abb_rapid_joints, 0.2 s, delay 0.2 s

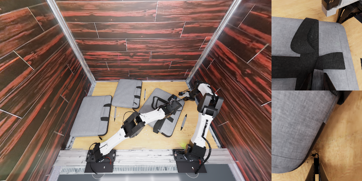R joints -21 143 122 -69 -11 -104, 460 -454 17, 7 17 -98, 99 -14 5, 8. L joints -63 149 128 -22 -18 -23, 349 -262 72, 59 -48 -65, -56 -82 9, 19. Camera -46 59 801, 63 0 -78, -1 -100 -1
T_ROB_R: MoveAbsJ [-21.3,143.2,122.4,-68.9,-10.6,-104.1], vmax, fine, tool0;
T_ROB_R: g_MoveTo 8.4;
T_ROB_L: MoveAbsJ [-63.1,148.6,128.2,-22.2,-18.0,-23.4], vmax, fine, tool0;
T_ROB_L: g_MoveTo 19.1;

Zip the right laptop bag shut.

T_ROB_R: MoveAbsJ [-25.3,136.7,109.9,-60.8,-17.8,-96.7], vmax, fine, tool0;
T_ROB_R: g_MoveTo 0.0;
T_ROB_L: MoveAbsJ [-62.0,149.4,127.7,-21.3,-18.9,-25.3], vmax, fine, tool0;
T_ROB_L: g_MoveTo 0.0;
